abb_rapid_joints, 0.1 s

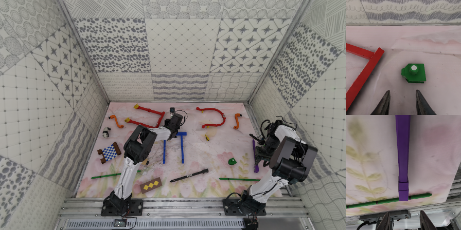R joints -30 101 71 -78 5 -14, 197 -438 70, -33 8 -94, -27 -96 1, 41. L joints -34 131 84 8 -32 -19, 523 61 43, 84 6 -54, 4 -100 -4, 36. Camera -118 57 881, 64 -1 -77, 0 -100 0
T_ROB_R: MoveAbsJ [-30.4,101.4,71.0,-77.7,5.1,-14.2], vmax, fine, tool0;
T_ROB_R: g_MoveTo 40.5;
T_ROB_L: MoveAbsJ [-34.1,130.7,83.9,8.2,-31.6,-19.4], vmax, fine, tool0;
T_ROB_L: g_MoveTo 36.0;

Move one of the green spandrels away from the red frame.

T_ROB_R: g_MoveTo 41.6;
T_ROB_L: MoveAbsJ [-34.9,131.6,85.0,12.2,-31.1,-18.5], vmax, fine, tool0;
T_ROB_L: g_MoveTo 37.1;
